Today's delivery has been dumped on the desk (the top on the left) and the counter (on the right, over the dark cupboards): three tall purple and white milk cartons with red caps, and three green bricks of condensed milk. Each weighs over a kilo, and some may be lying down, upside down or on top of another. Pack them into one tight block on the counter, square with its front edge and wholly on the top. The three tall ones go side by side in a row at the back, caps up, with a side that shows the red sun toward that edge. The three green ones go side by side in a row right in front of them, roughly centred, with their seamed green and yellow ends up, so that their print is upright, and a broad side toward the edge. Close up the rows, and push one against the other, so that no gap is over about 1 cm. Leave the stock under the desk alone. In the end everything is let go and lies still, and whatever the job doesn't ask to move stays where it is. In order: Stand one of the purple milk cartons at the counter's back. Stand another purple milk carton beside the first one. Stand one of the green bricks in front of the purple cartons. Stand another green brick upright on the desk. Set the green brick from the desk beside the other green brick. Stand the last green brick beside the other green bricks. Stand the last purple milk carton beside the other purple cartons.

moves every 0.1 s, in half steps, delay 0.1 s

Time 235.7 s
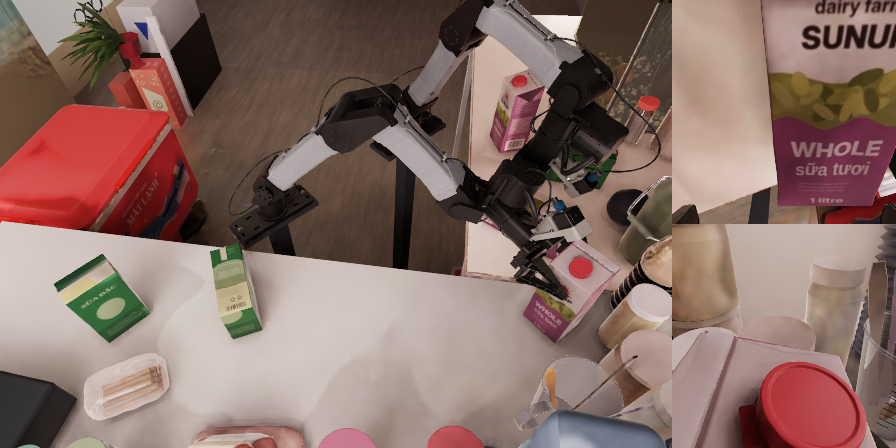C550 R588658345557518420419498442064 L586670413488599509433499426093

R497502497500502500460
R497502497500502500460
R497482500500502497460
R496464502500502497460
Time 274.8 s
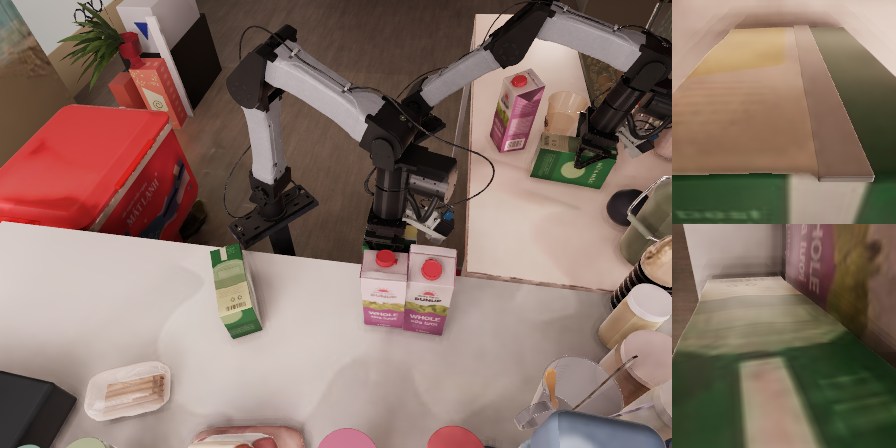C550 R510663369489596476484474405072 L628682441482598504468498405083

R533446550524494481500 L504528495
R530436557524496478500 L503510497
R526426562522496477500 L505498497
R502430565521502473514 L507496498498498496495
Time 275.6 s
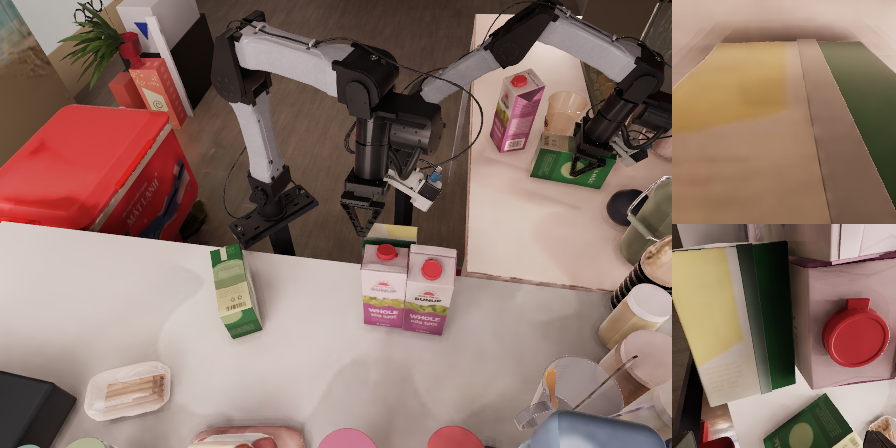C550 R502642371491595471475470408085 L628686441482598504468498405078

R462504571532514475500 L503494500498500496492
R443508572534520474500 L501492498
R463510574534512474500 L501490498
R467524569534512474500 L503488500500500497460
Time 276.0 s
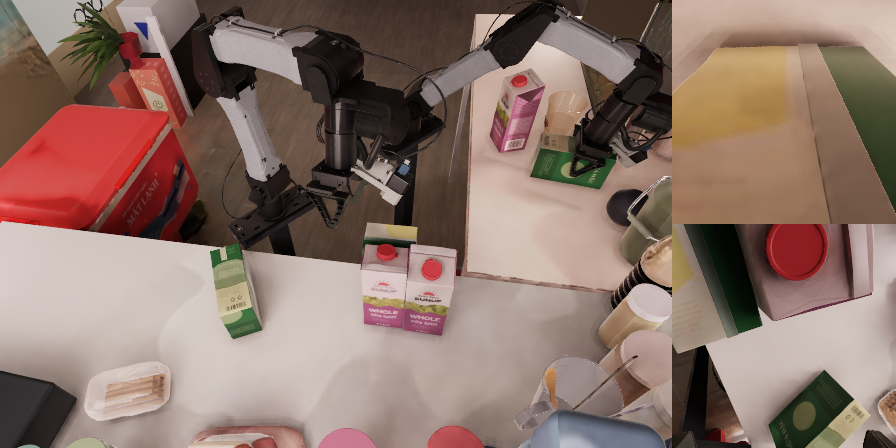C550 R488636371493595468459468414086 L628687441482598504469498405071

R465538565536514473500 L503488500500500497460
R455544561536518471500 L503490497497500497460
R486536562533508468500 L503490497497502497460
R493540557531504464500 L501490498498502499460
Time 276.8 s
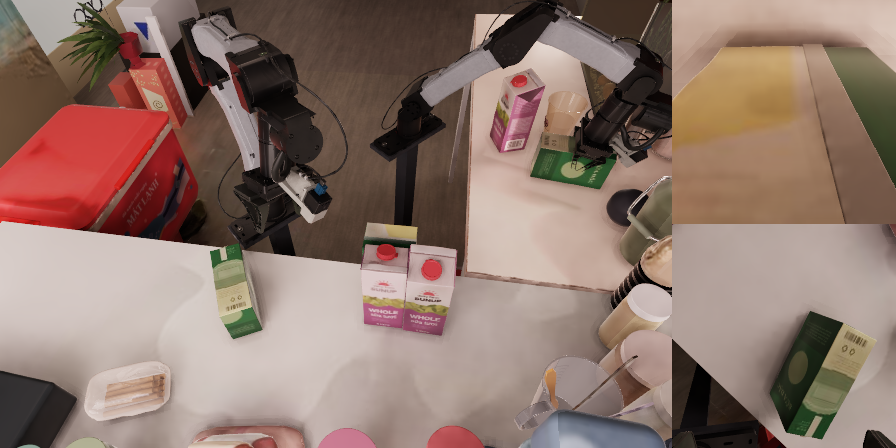C550 R462641371489595470432471433086 L628687441483598505469499405054

R497560540522502456500 L507460495497500495490
R503562537519502453500 L507436495497502495490
R505562531516502451500 L507416495497502495490
R515558529514498451500 L511406494497502492490
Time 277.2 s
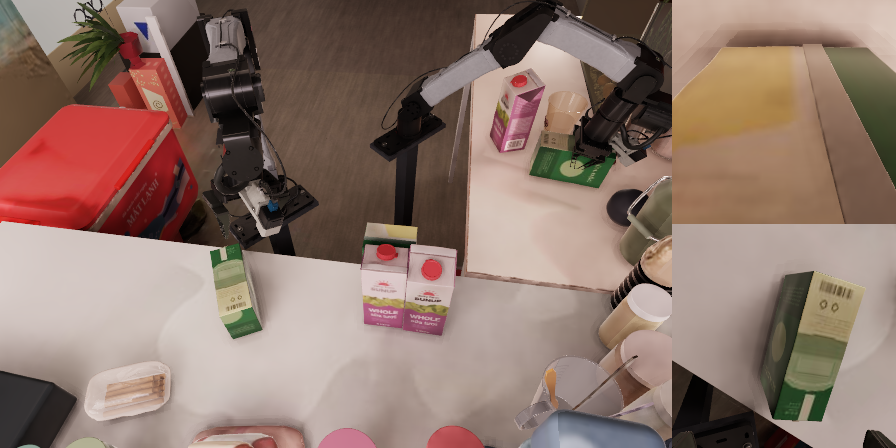C550 R447647372487595473418474448086 L626685442480598506469499405054

R520558523508496448500 L517404480491508479490
R520560517503498447500 L514404475488514474490
R526556512501496448500 L505402476490518472490
R526554504493494447500 L504384474486522461490
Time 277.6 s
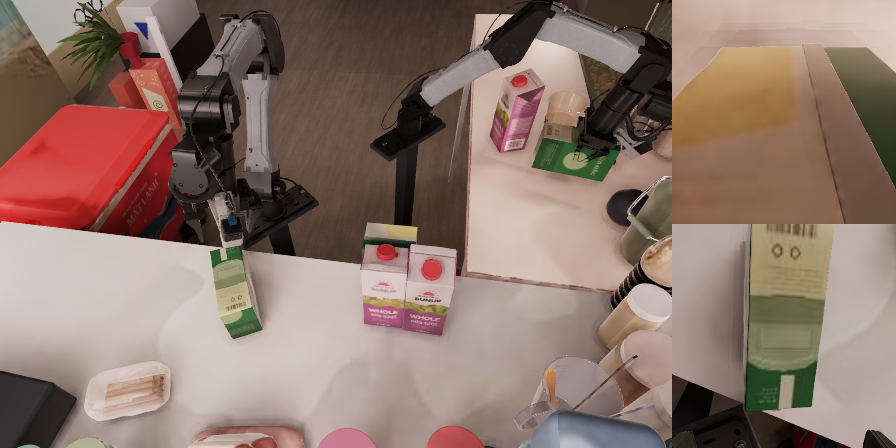C550 R434654375487597478410479463086 L627679440482598506466499406054

R521554497488496447500 L503376476483524453490
R532548493486492448500 L499386486486520458490
R546540484482484450500 L497394482487520457490
R552534474478480452500 L498402475488520453490
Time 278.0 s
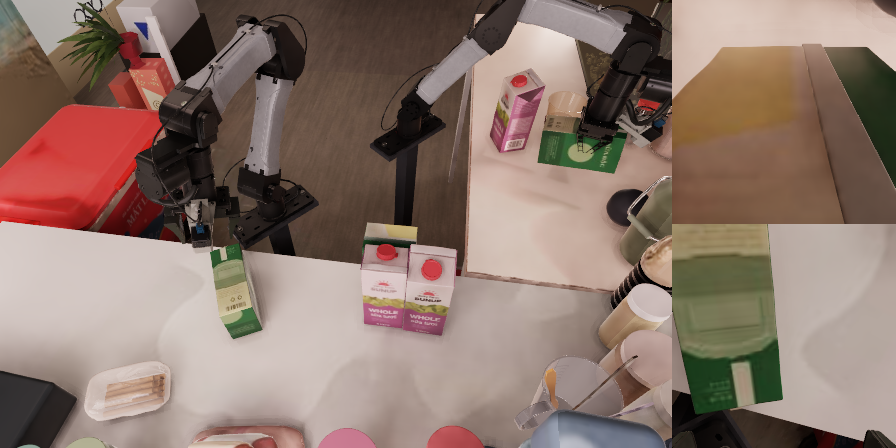C550 R424660378488597479405483476086 L626669436498600499456498410054

R565526471478478455500 L500408457485518447490
R577520472480474456500 L496404446483516443490
R583516471481476457500 L493404435482512442490
R580514472481478457500 L494406431480506440490
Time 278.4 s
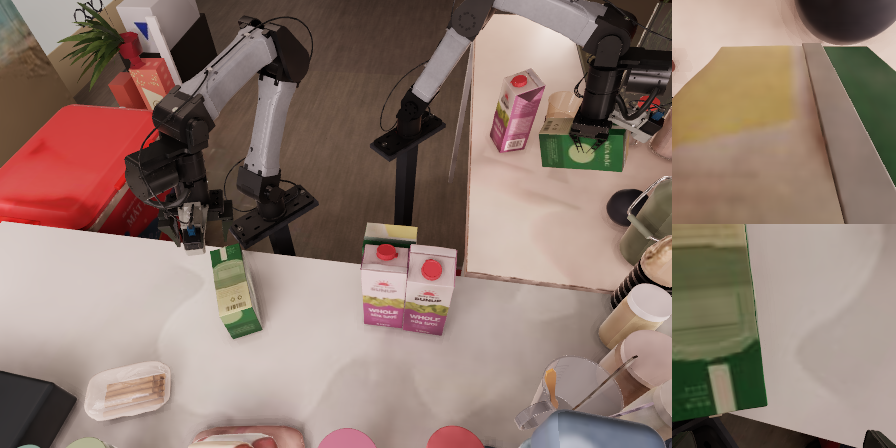C550 R421662378491597477404485476086 L624664428519598492447503415054

R579514473481480457500 L489410430479500439490
R579514473483480459500 L489412430476494436490
R575508472480482462500 L485412432474488438490
R565500471480484465500 L484410433472484438490
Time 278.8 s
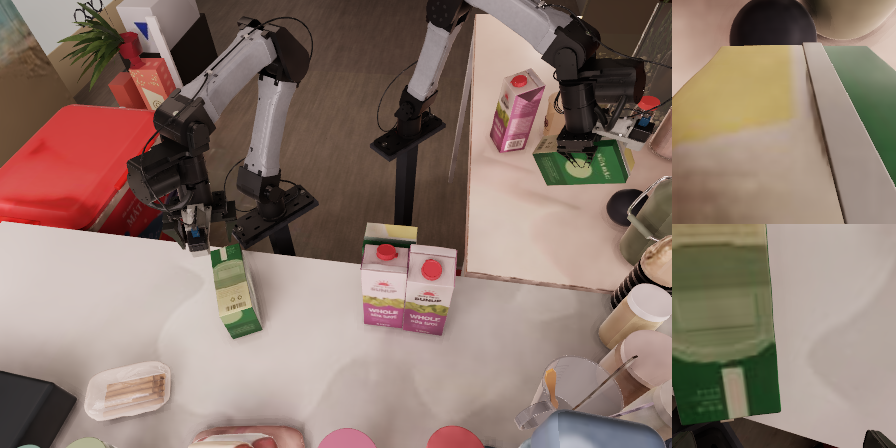C550 R424664378496597477404490473086 L616662413542589481442510419054

R556494472481486470500 L501408459475482449490
R548490473483490474500 L503404463471480448490
R541492477486492477500 L501400456466476441490
R533492481486494480500 L513396469469476447490
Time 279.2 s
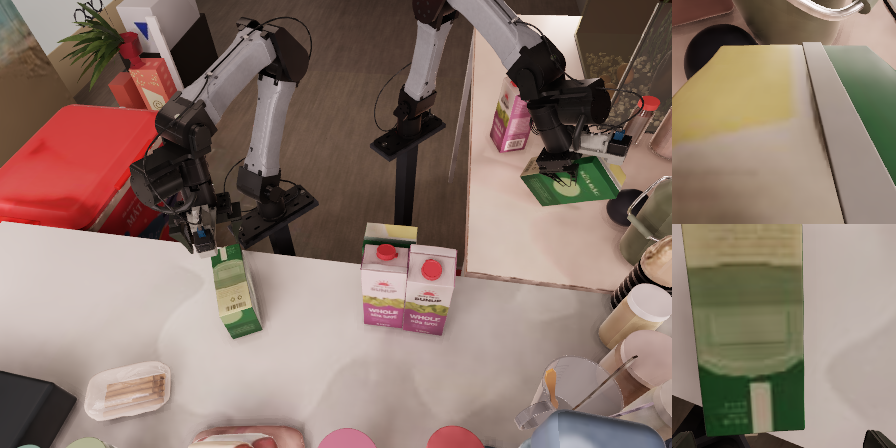C550 R427664377503596474405495470086 L610663404556579474444512418054

R527494484489496482500 L497396463468476448490
R520494489491498486500 L490396454462474443490
R515496492494498492500 L506394468464472447490
R507498495497500495500 L492396469462472449490
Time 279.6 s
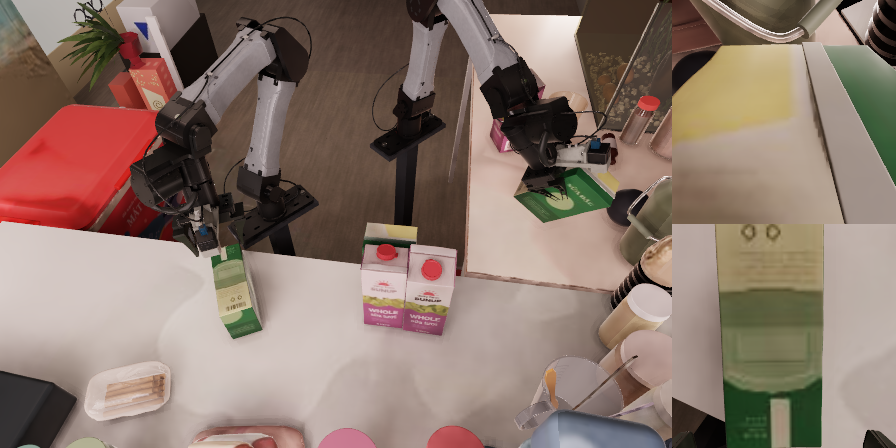C550 R430664375509595470405499468086 L604664397565569469446514417054

L486400467457470446490
L501398480461468450490
L490408481461466453490
L481420479458466453490
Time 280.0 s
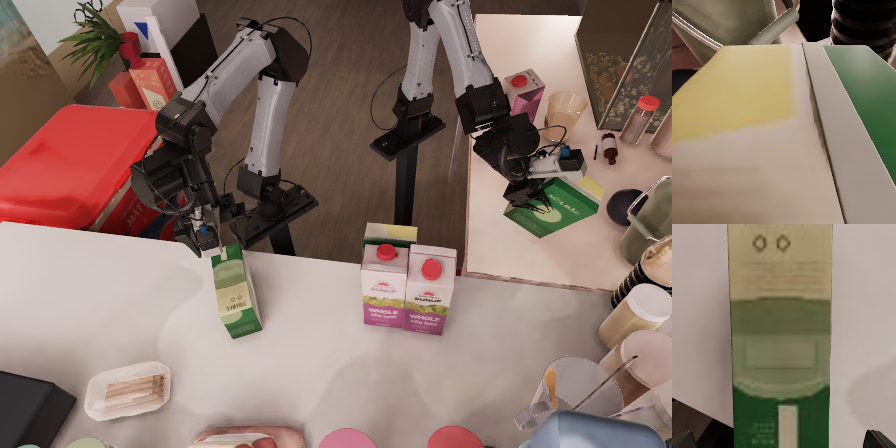C550 R431664375511594469405501468086 L596663390575555462449511415054

L488428487459464456490
L485448493466464463490
L490462499472464468490
L496462505472464471490
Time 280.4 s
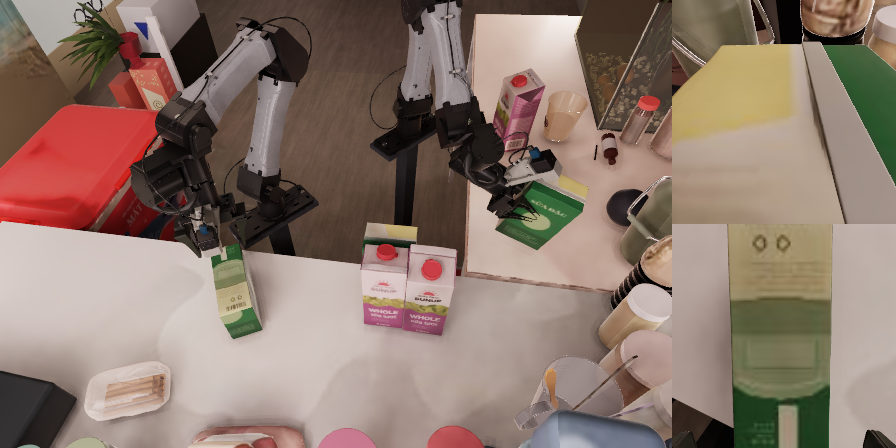C550 R431664375511594469405501468086 L588661385582539458453506412054

L500456506473466474490
L503448505473468474490
L509444505473468476490
L509446508476470479490
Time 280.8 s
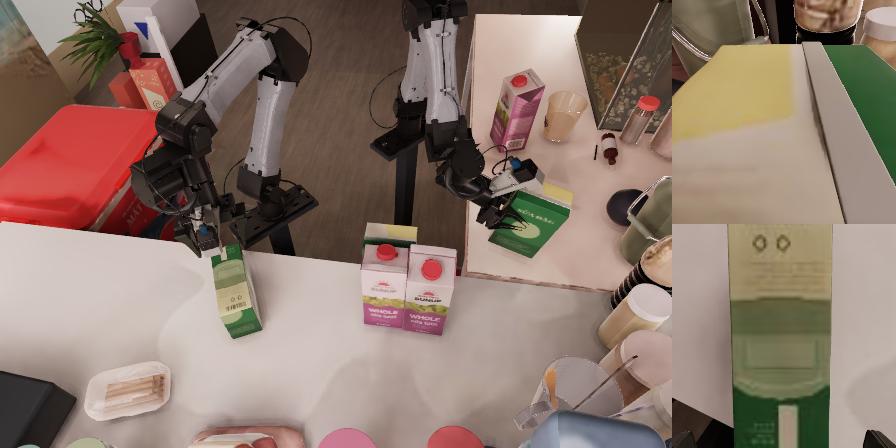C550 R431664375511594469405501468086 L584664383586531459456504410054

L509450511477470480490
L508450509476472482490
L506452508476472482490
L506454508476472482490
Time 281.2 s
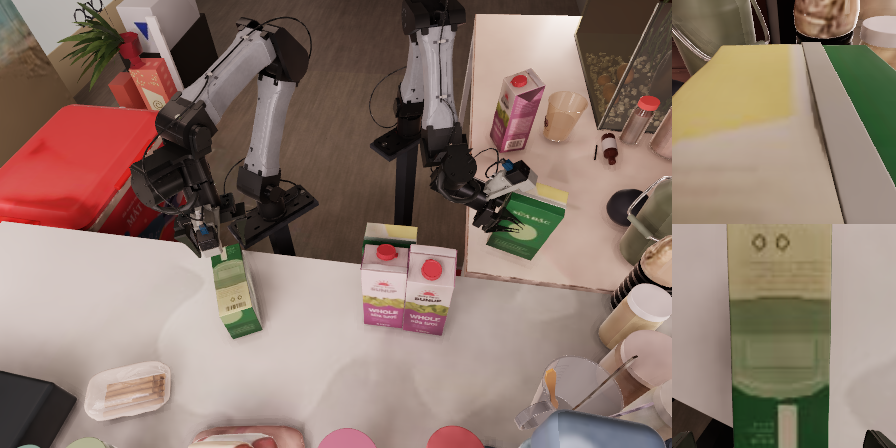C550 R431664375511595469405500468086 L582664383588527460458503409054

L509454511479472484490
L514452512481474486490
L516450512481474486490
L518450513482474487490
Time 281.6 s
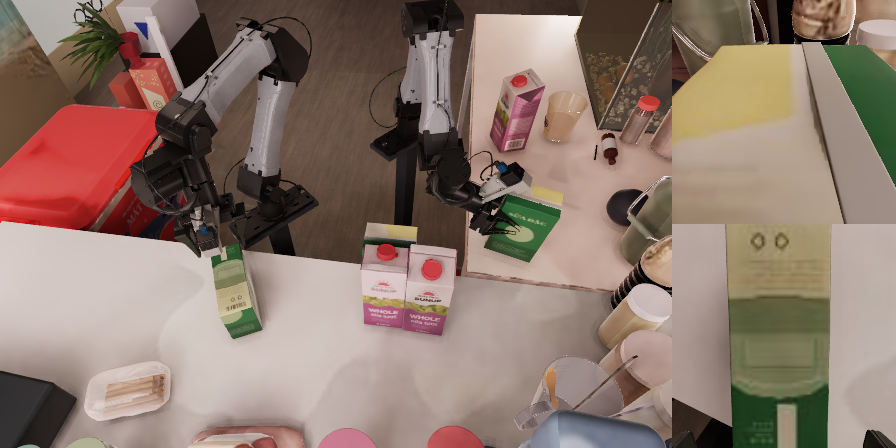C550 R430664375511595470405500468086 L581665382588525460459502409054

L516450512482476487490
L516450512482476487490
L515452510484478488490
L513460509488480490490
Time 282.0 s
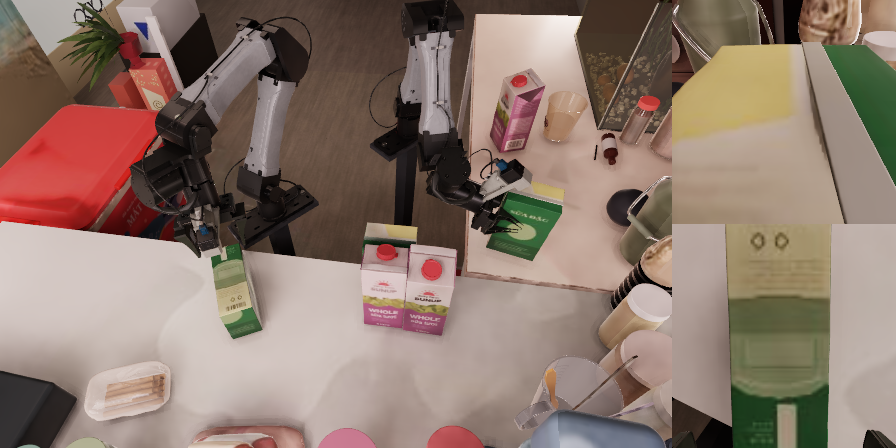C550 R430664375511595470405500468086 L581663383590522462461500408054

L512464505488484492490
L507470501491488495490
L504482501495494496490
L502494501
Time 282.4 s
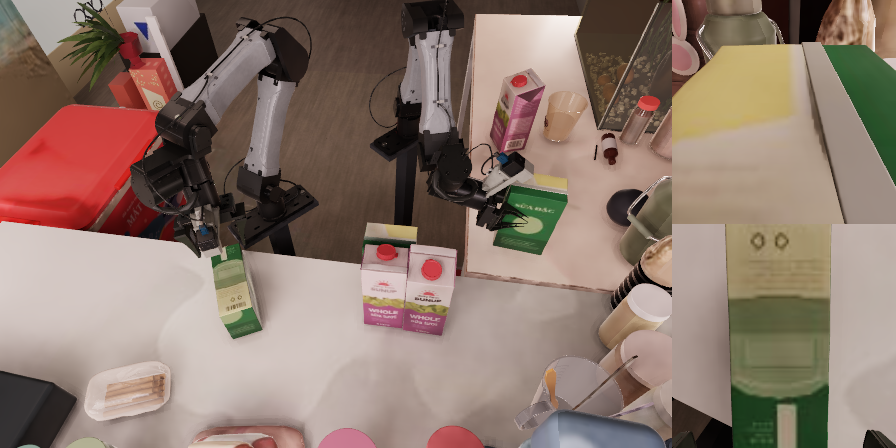C550 R430664375511595470405500468086 L583659384593517468468497405054

hold
hold
hold
hold
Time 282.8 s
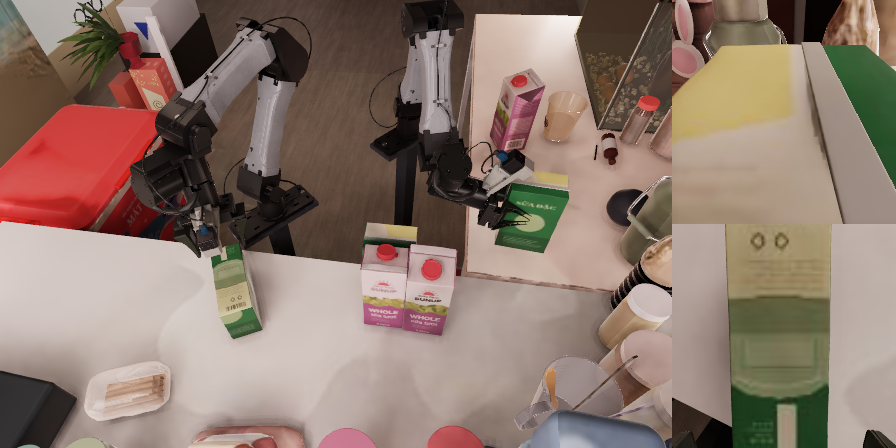C550 R430664375511595470405500468086 L583658384594516469469496405054

hold
hold
hold
hold
hold
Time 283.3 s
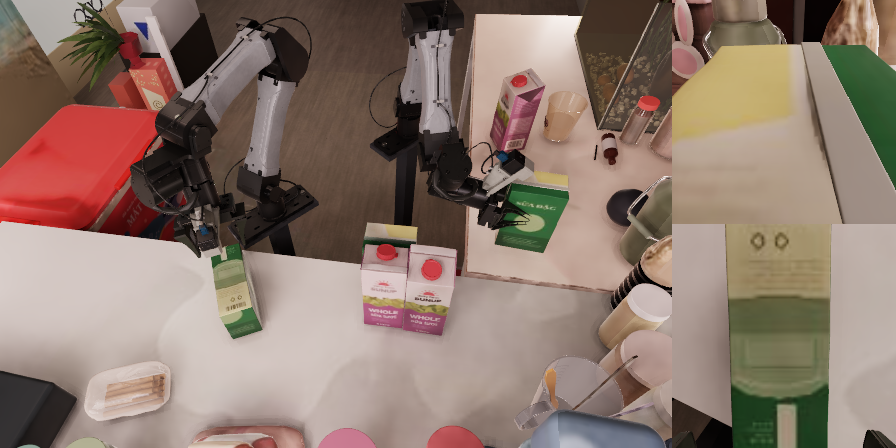C550 R430664375511595470405500468086 L583658384594516469469497405054

hold
hold
hold
hold
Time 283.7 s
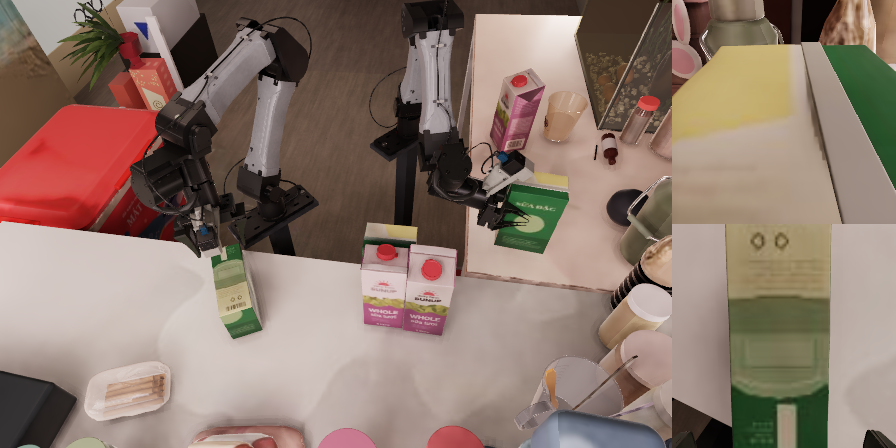C550 R430664375511595470405500468086 L583658384593516468468497405054

hold
L502516504
L505530504500498500490
L506552508
L509572514507496501490
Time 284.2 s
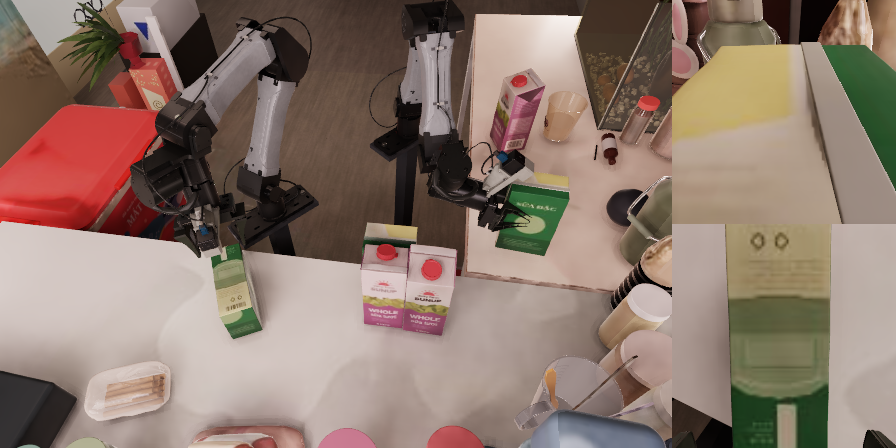C550 R430664375511595470405500468086 L583659382593514467468493405055

L508574515510496501490
L508566515507496501490
L508546515504496501490
L508532515
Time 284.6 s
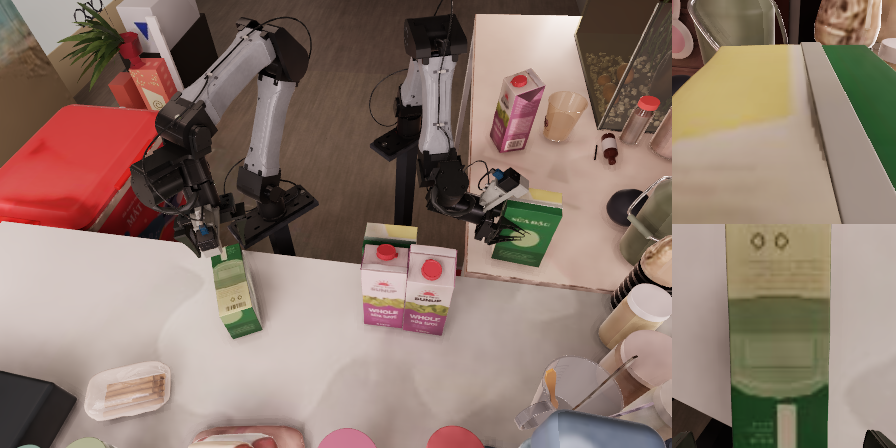C550 R430664375511595470405500468086 L583669382593515468468495405055

L507522517
L507518517
L508516518
L508516518
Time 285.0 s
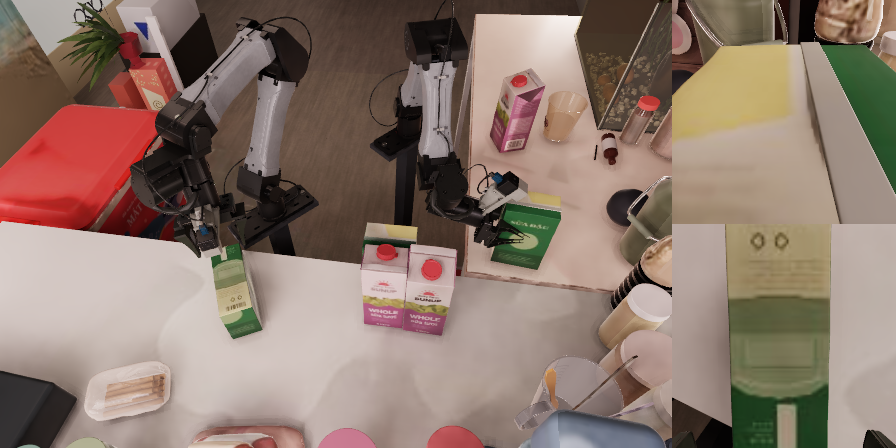C550 R430664375511595470405500468086 L583670382593515468468495405055

L508516518
L507516517
L508514515503496500531
L506512511503498500531
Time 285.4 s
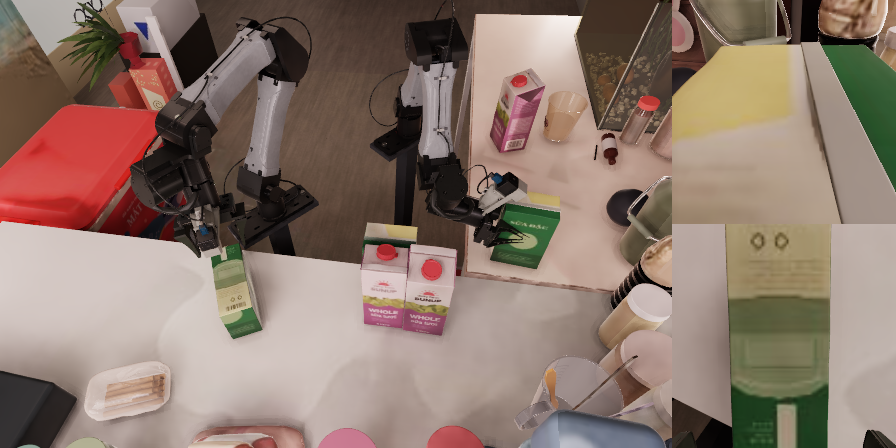C550 R430664375511595470405500468086 L583671383594516468469496405059

L483506507503500500524
L459526501515512505500
L441528501516516506500
L429528502518518507500
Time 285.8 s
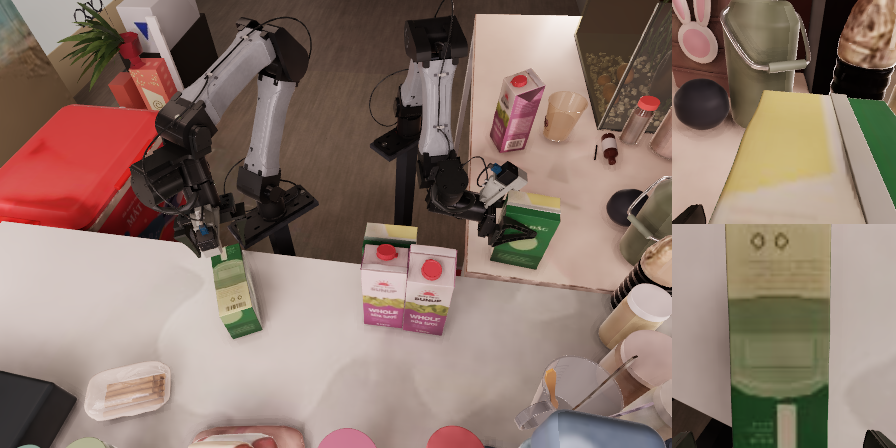C550 R430664375511595470405500468086 L583666386596511474475490404086

L428532509518516507500
L432534515515514507500
L429520515509514508500
L426506512506514508500
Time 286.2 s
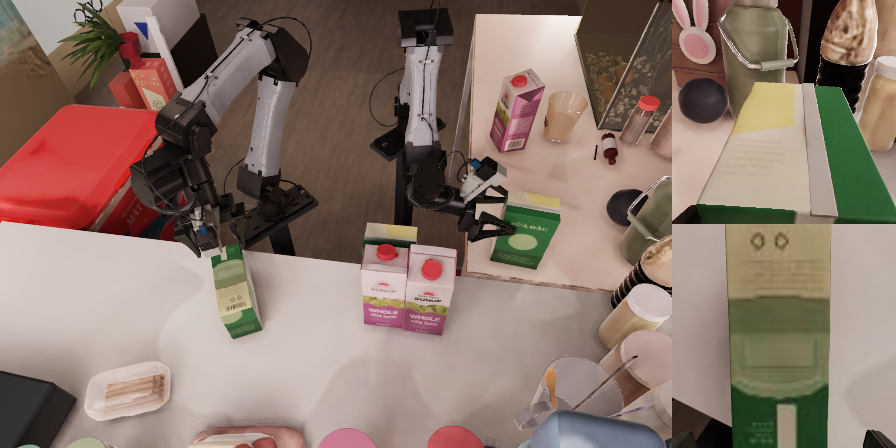C550 R430664375511595470405500468086 L572663387595511472472493404086

L430474498508518512500
L436450482508522515500
L461428463509522523500
L480428456512522529500
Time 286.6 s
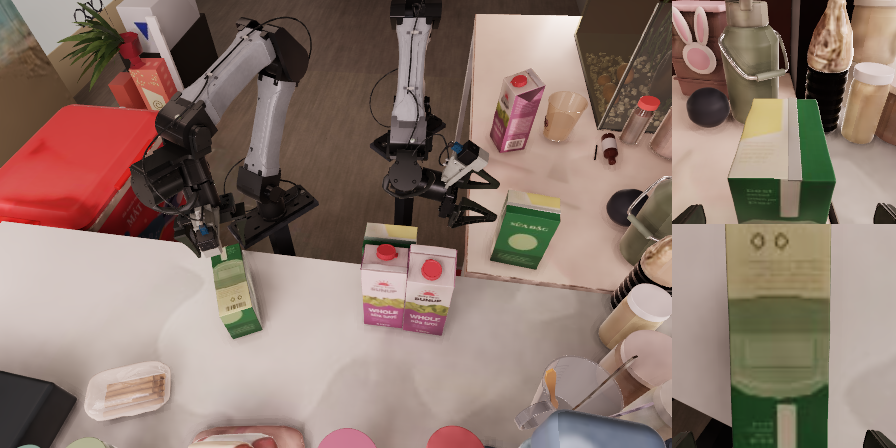C550 R430664375511595470405500468086 L564652388594513469469496405086

L503452444520524541500
L520476440528526551500
L531508443531526559500
L529532446530526563500
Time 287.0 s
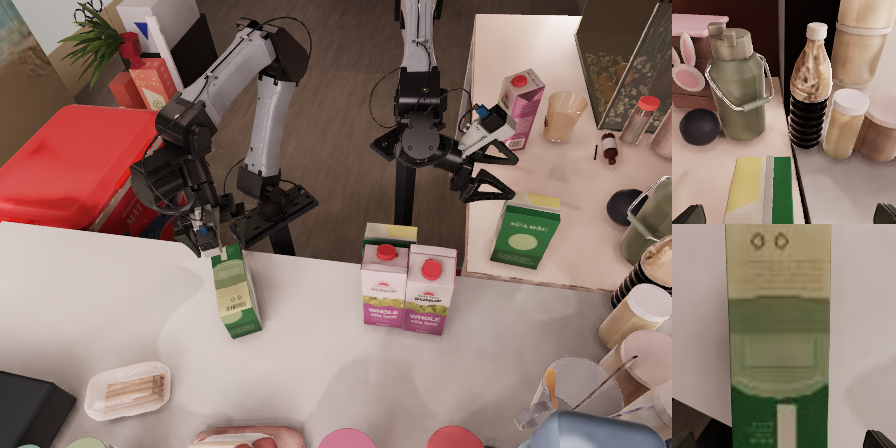C550 R430664375511595470405500468086 L570630381590529466466495406086

L521562455532524567500
L513586461535522570500
L502604470533520571500
L496604478531516572500
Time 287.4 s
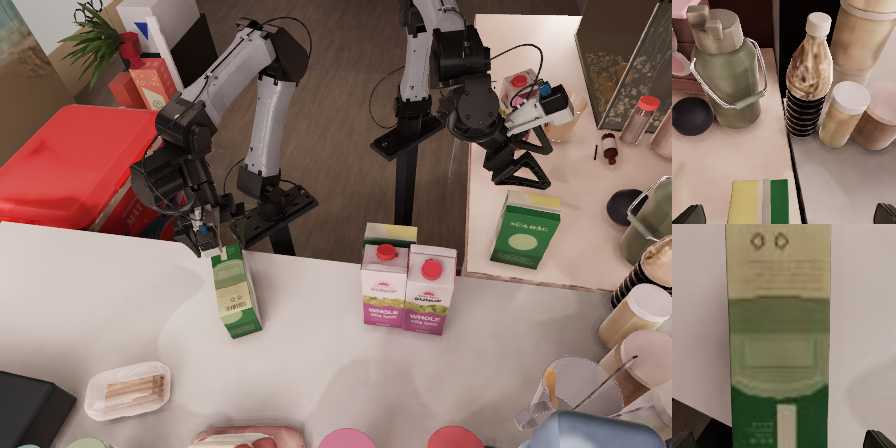C550 R430664375511595470405500468086 L579627378580550467466494406086

L489604491529514573500
L484602500528510575500
L478604507527508576500
L471602509525506575500
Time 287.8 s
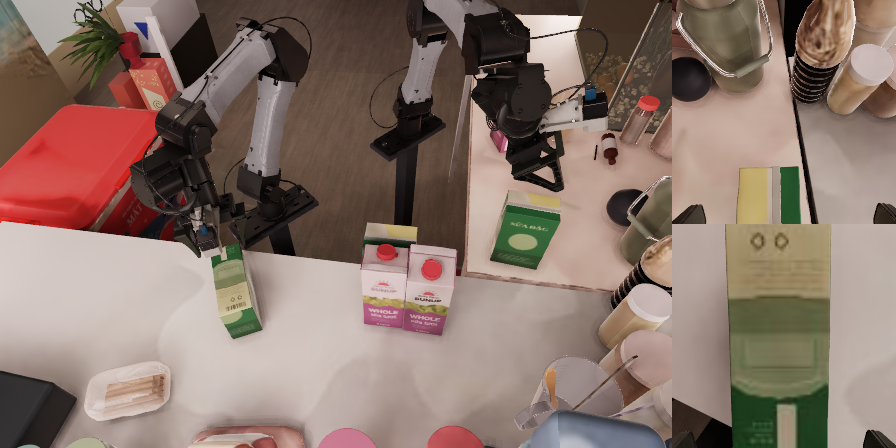C550 R430664375511595470405500468086 L585630380562574473468492405086

L465596504523508562500
L459592504521508558500
L457588507521508555500
L458586511522506554500
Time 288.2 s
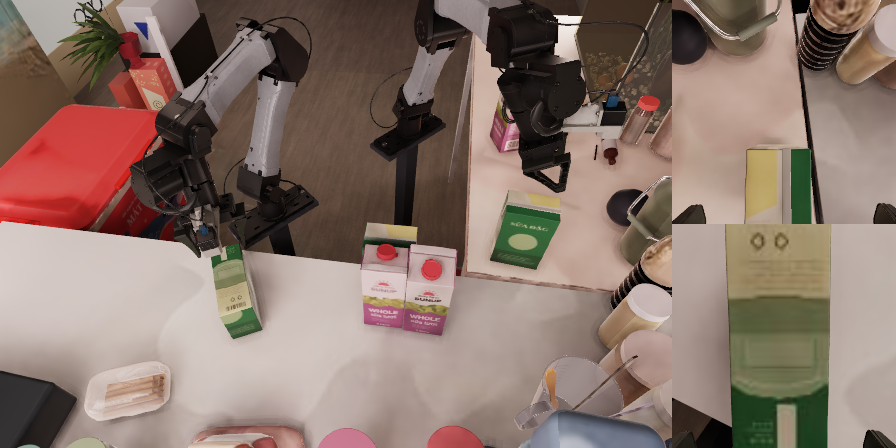C550 R430664375511595470405500468086 L585634383547585476471490405086

L461582511520506550500
L457580510522506548500
L453578512522506548500
L453578512520506547500
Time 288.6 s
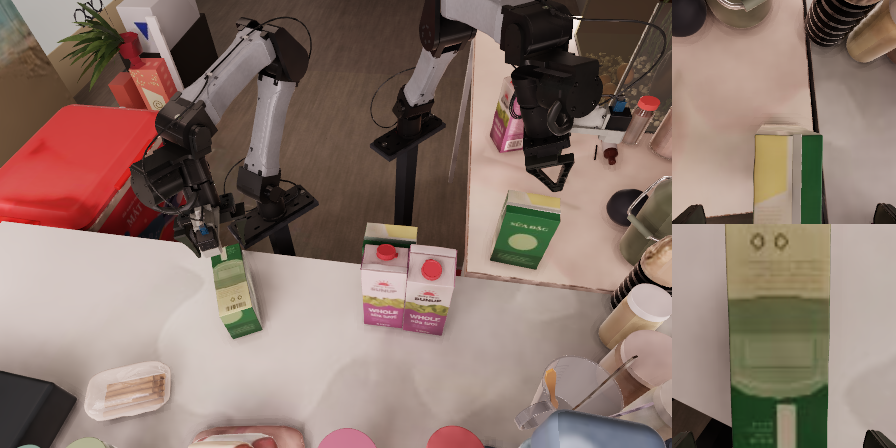C550 R430664375511595470405500468086 L585636385539590479473490404086

L455574509520506541500
L458570506518506534500
L459566501518508531500
L460566503518506531500
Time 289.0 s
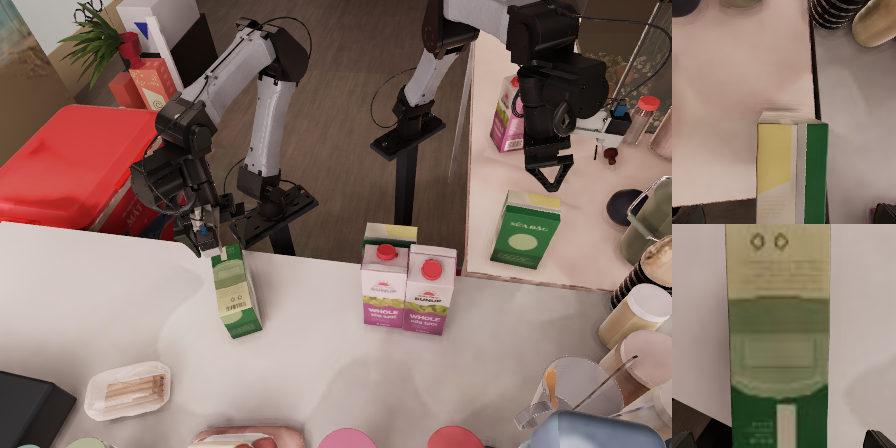C550 R430664375511595470405500468086 L584637385533592480473489404086

L462564504518506529500
L464566505518506529500
L467556501513506525500
L472540502510504519500
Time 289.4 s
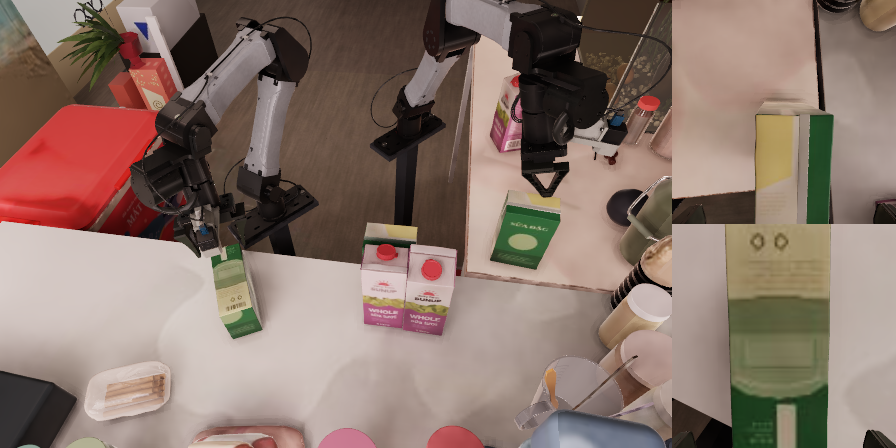C550 R430664375511595470405500468086 L582641386528595484473491404086

L479526503507504514500
L487514502503502508500
L493506502
L496504502
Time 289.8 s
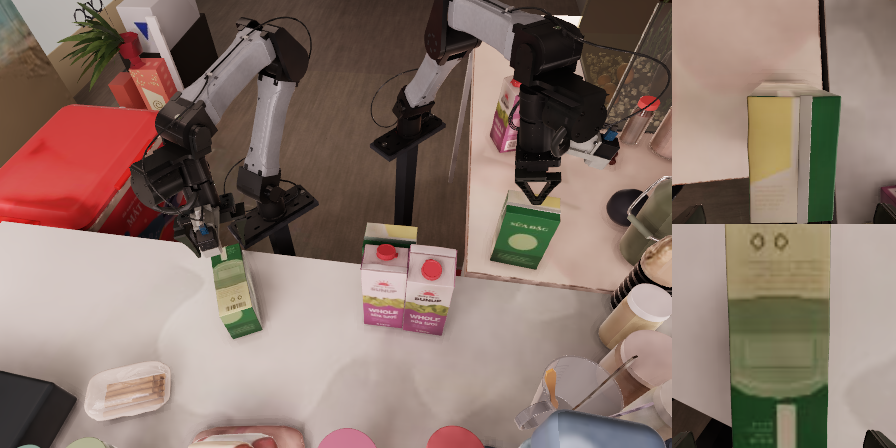C550 R430664375511595469405500468086 L580645386521597486473492404086

hold
hold
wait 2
L500510494503502500500
L499520486506504502500
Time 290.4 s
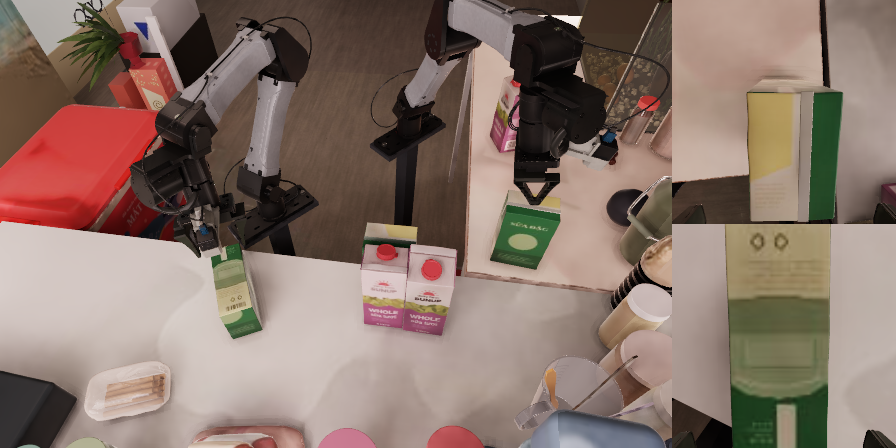C550 R430664375511595469405500468086 L579646386520597487472493404086

L500546494512504505500
L503562500515504505500
L500544506512504505500
L505542494502504501500
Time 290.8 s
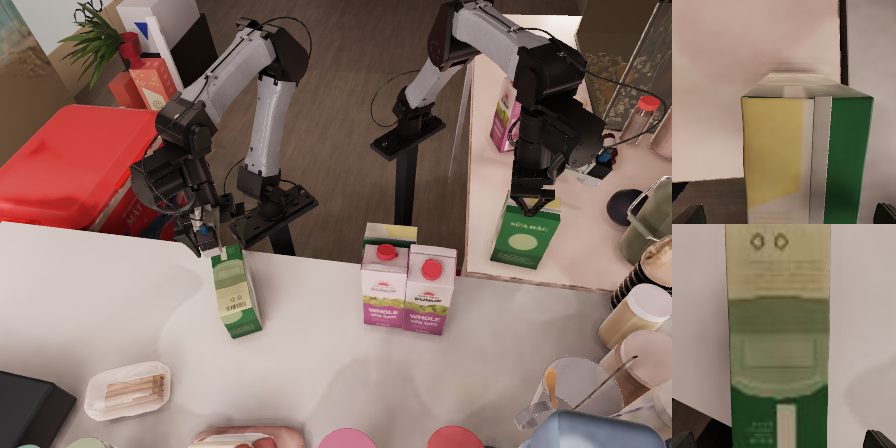C550 R430664375511595469405500468086 L579654387516599495472500404086

L512542486
L513536488494502498500
L513520488493502496500
L511504491493500496494
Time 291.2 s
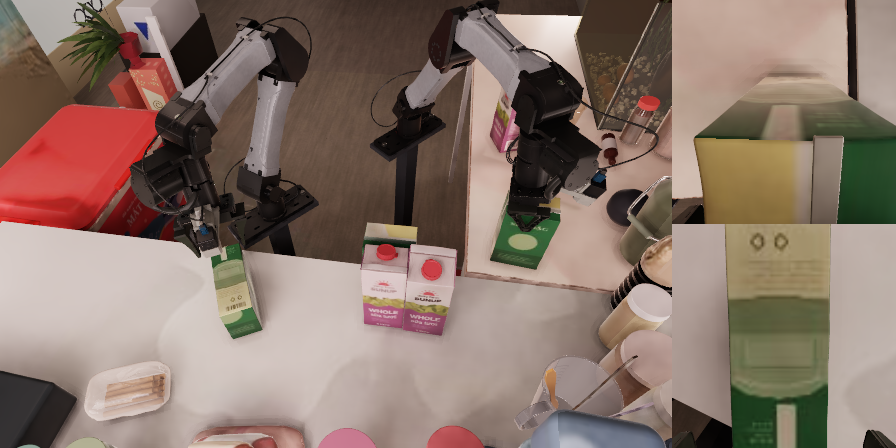C550 R430664375511595469405500468086 L580664385516599496471500404086

L508494494494500498494
L510488495494500498494
L510488495494500498500
L510488495494500498500
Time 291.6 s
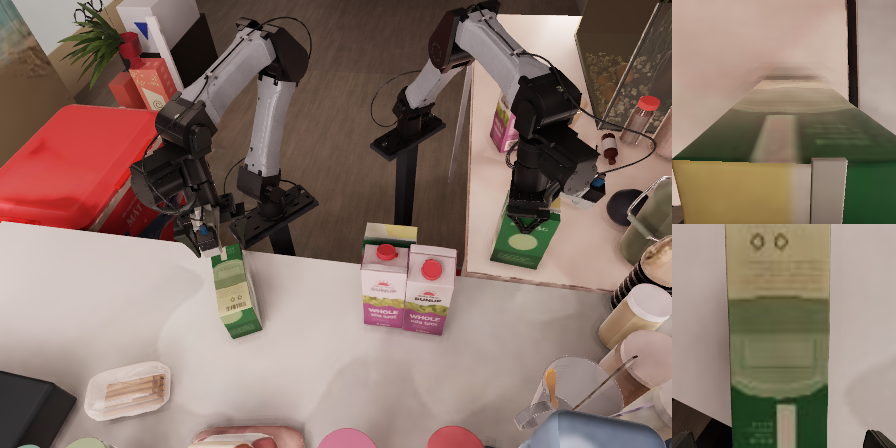C550 R430664375511595469405500468086 L580665385516599496471501404078

L508488494494500498500
L507488495494500498493
L504490495496500499493
L501490498496502499460
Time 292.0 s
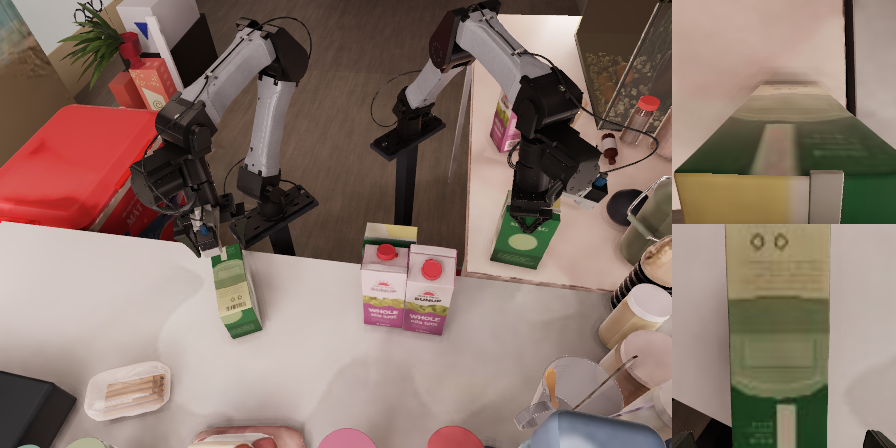C550 R430664375511595469405500468086 L581664384517598494471499404072

L500490500497500500460
L500490500497500500460
L500492500497500500460
L500476497496500499460
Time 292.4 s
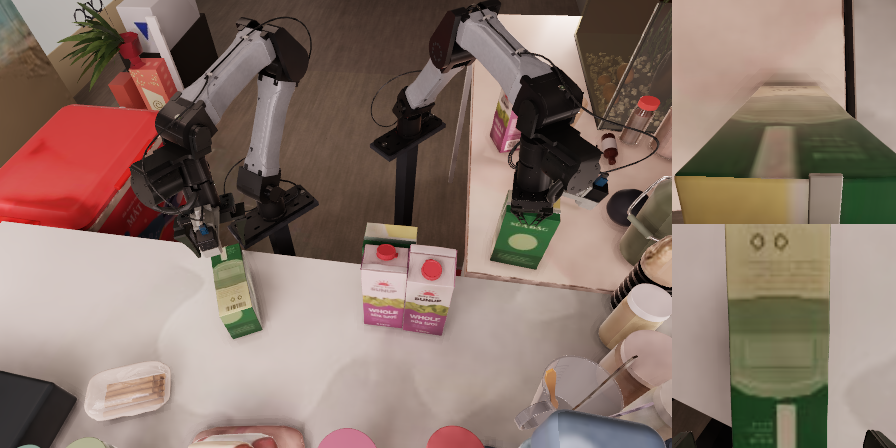C550 R430664375511595469405500468086 L581664384517598494471499404054

L500460497496500499460
L500434497496500499460
L502408494494500498490
L486388480485500493490
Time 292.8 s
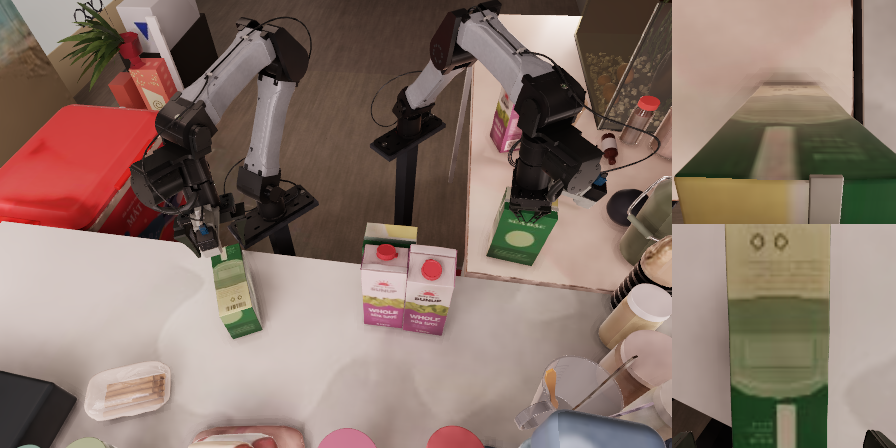C550 R430664375511595469405500468086 L579663387513599499471503404054

L473376464474500488490
L452386458468496488490
L429406460469492489490
L416418469471490494490
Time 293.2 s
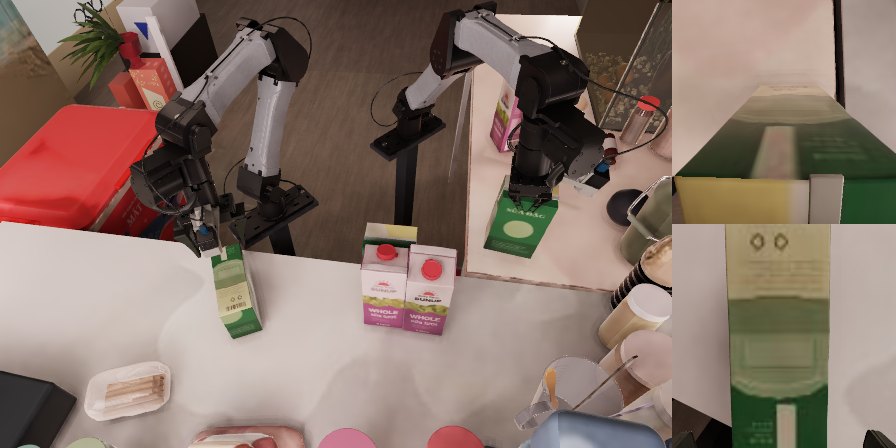C550 R430664375511595469405500468086 L575655384513599496470500405054

L413420472470486495490
L416422475469484497490
L422416474466482494490
L449408482467484492490
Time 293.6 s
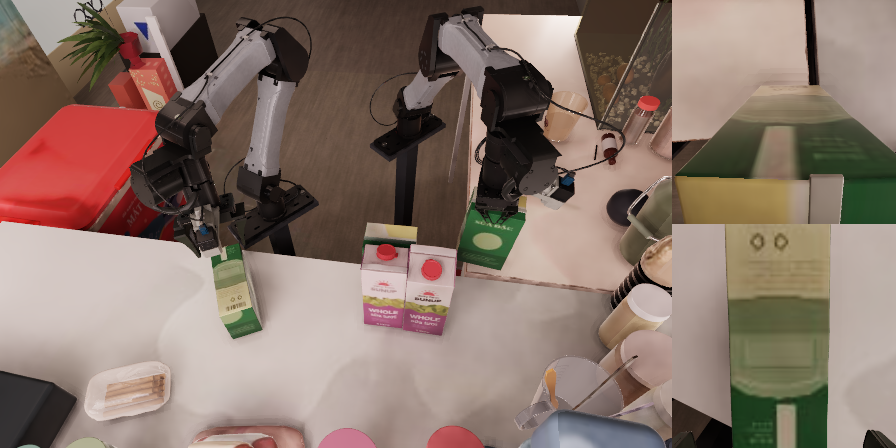C550 R430664375511595469405500468086 L560657379511599495472498404054

L458408485467484492490
L462412486467486492490
L468418485467486492490
L472418486467488492490
